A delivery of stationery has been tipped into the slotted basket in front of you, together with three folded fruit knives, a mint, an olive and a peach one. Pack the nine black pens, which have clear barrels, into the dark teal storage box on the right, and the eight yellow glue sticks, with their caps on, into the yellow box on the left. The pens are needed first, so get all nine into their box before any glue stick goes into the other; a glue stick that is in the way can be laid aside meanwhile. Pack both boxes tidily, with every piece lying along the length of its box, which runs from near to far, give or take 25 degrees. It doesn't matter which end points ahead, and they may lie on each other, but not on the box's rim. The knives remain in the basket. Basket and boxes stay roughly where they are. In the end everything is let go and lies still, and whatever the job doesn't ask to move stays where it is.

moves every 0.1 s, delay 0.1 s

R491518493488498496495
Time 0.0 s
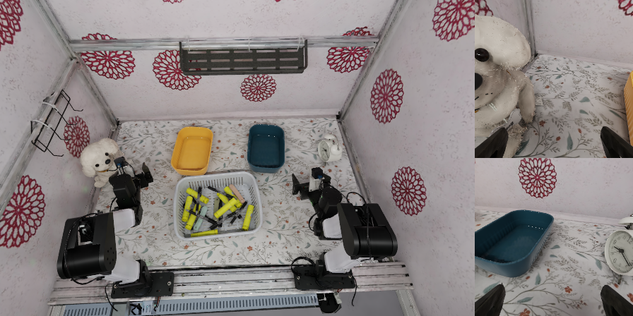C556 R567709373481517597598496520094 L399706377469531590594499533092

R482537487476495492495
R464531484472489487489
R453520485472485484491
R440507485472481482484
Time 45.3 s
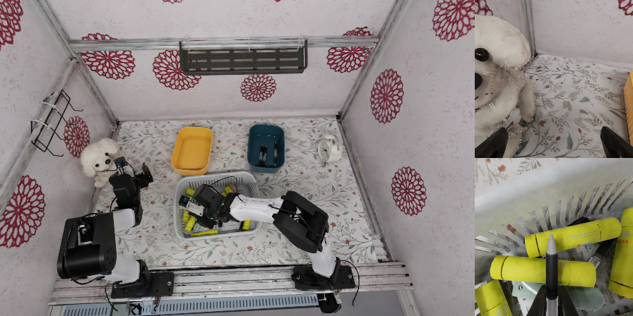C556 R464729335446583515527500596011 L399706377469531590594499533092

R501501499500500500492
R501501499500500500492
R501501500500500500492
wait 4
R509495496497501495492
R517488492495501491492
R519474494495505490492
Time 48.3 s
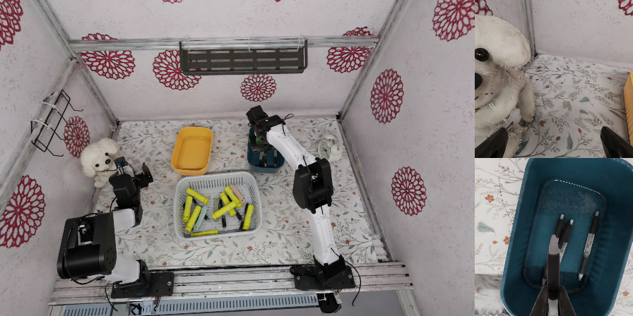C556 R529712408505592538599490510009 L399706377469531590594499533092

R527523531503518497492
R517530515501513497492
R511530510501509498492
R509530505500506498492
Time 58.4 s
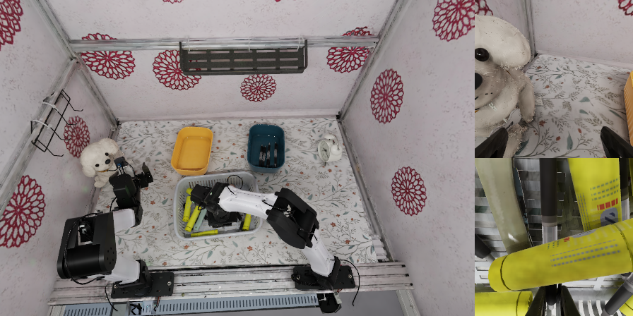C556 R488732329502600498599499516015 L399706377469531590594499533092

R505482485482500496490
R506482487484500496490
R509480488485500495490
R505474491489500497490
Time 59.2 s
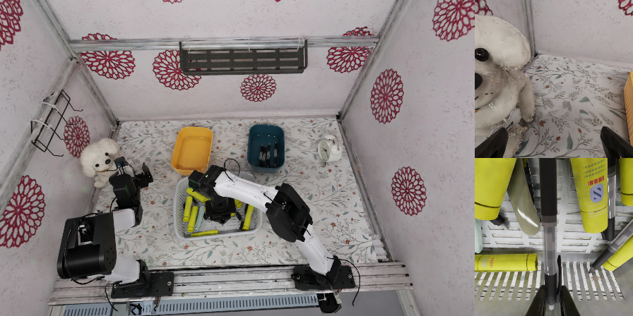C556 R488721328505598480599498516015 L399706377469531590594499533092

R500440496504500512490
R500443497505500513490
R500452497504500511490
R501468496502500507490
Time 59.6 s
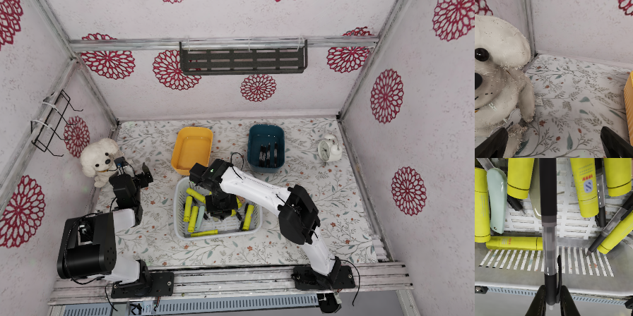C556 R488709328497599483598506516015 L399706377469531590594499533092

R501480496500500504490
R500484497500500504490
R500484497500500504490
R500484497500500504490
R500484497500500504490
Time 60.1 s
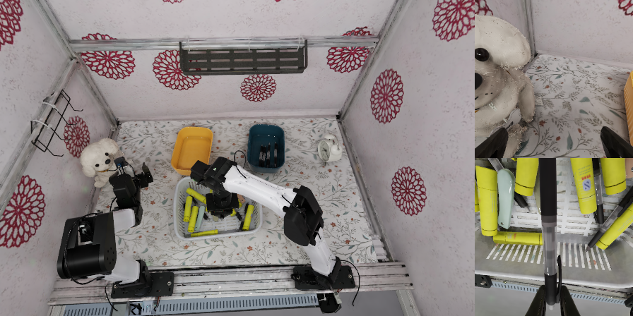C556 R488707328495599484598508516015 L399706377469531590594499533092

R500485498501500504490
R500487498501500503490
R499492499
R499497500
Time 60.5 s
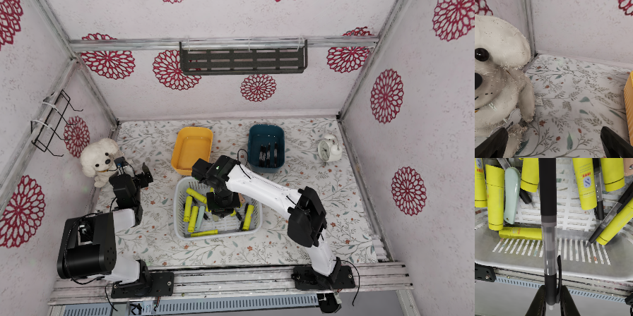C556 R488703327492598484598511516015 L399706377469531590594499533092

hold
R500503500
R499503500
R499503500
R499503500
R499503500
R500503501
R499503500
R500503501
R500503501
R499503500
R500503500
R500503501
R500502500
R500502500
R505502511501500500490
R511501521503499500490
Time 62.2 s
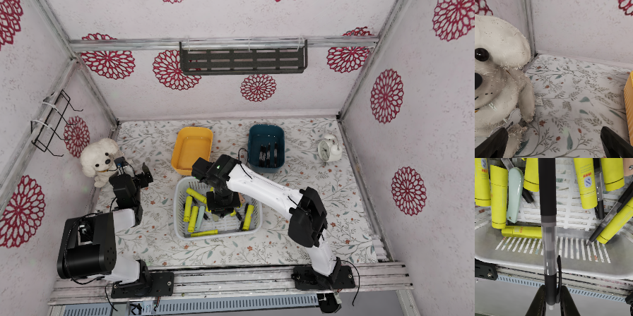C556 R488702327491598484598512516015 L399706377469531590594499533092

R519499539504500501490
R525497552506502502490
R532498564507504502490
R537499569508505501490
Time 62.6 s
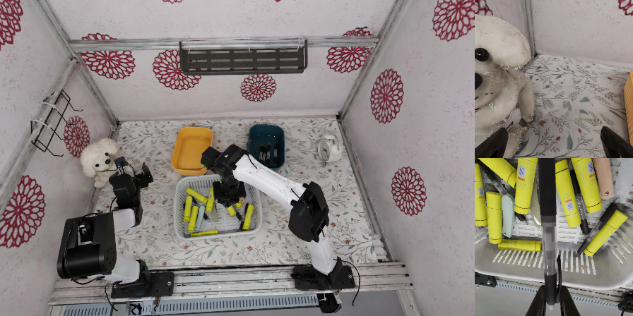C556 R493702339489598487598513513014 L399706377469531590594499533092

R538502572508505501490
R537505573508505500490
R535510574508505500490
R534512575509505500490
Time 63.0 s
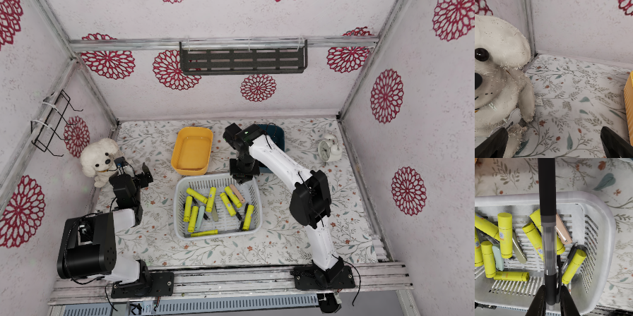C556 R505704363486599494599514504014 L399706377469531590594499533092

R534515576510505501490
R534516577511506501490
R531517570512506501490
R527519563511506501490
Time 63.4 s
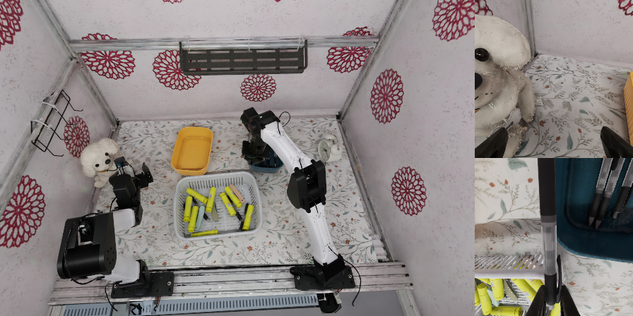C556 R516710388484599503599516496014 L399706377469531590594499533092

R520526538505504499490
R513532522501503498490
R506533514
R500533516501500499490
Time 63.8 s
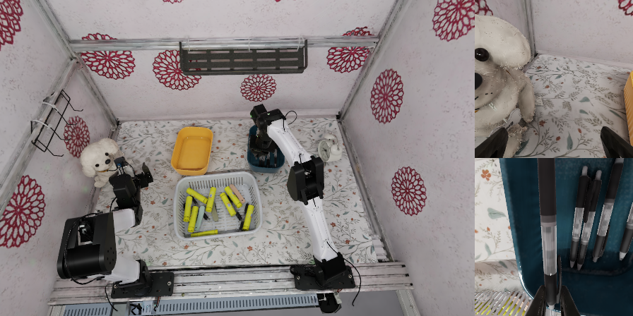C556 R522719400485599508598516491014 L399706377469531590594499533092

R502535513501500499490
R504532509500500499490
R506524504
R506520503500501498490
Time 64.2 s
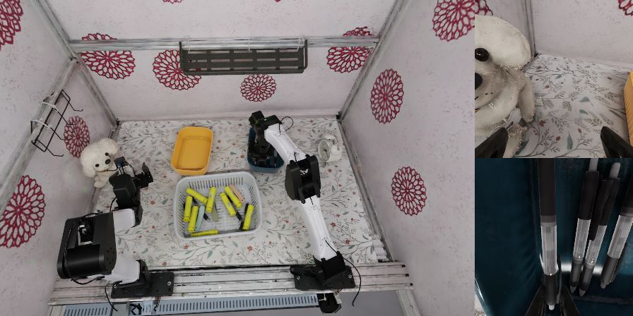C556 R522730401486599505598514490014 L399706377469531590594499533092

R506515502
R504507504
R504505503
R504504502
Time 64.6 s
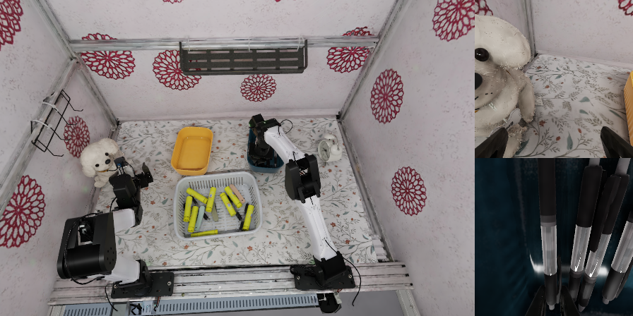C556 R522734401487599504599514490014 L399706377469531590594499533092

R504502502500501499514
R504502501500501499507
R504501501500500499505
R503502500
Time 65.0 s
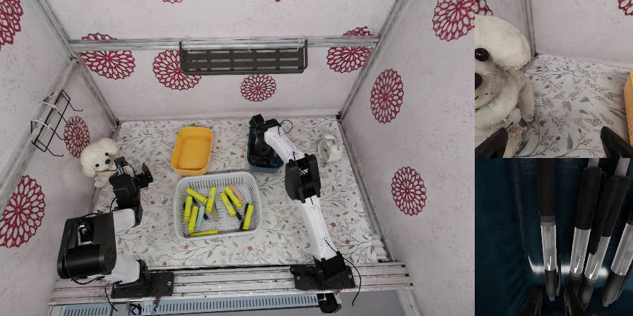C556 R523734401487599505599513490023 L399706377469531590594499533092

R502501500
hold
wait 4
R500489499
R501478498
